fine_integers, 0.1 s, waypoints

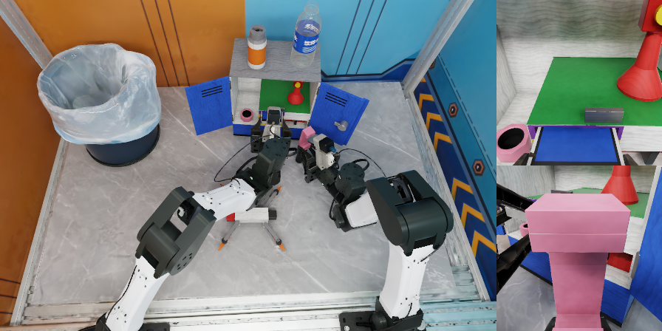R 462 -167 82, 88 46 -8, 46 -89 0, 26. L 519 -74 131, 98 -13 -13, -13 -99 0, 60. Camera 2 18 860, 47 -3 -88, -5 -100 0
46241,-16744,8199,-20408,-5028,-18749,2581,51940,-7398,13133,22958,-1527,20152,5984

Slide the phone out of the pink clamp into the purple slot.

46143,-17141,6175,-21167,-4811,-18109,1620,52215,-7401,13042,22919,-1624,20016,4930
